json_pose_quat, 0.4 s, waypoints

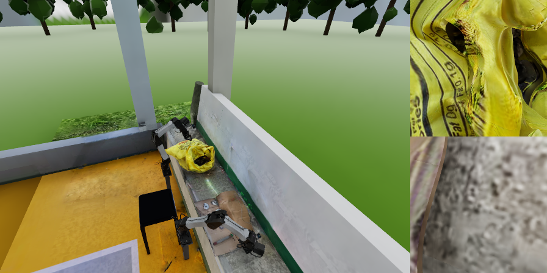R 391 -593 8, 23 44 -87, 18 -90 -40, 0. L 280 398 325, 49 -1 -87, -3 -100 -1, 95. Camera -127 -1185 1433, 28 78 -56, 94 -34 0
{"right": {"position": [0.391, -0.593, 0.008], "rotation": [0.217, -0.965, -0.065, -0.132], "gripper": 0.000}, "left": {"position": [0.280, 0.398, 0.325], "rotation": [0.000, 0.967, -0.015, 0.256], "gripper": 0.095}}

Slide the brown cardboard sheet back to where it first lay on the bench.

{"right": {"position": [0.379, -0.580, 0.015], "rotation": [0.224, -0.966, -0.071, -0.103]}}
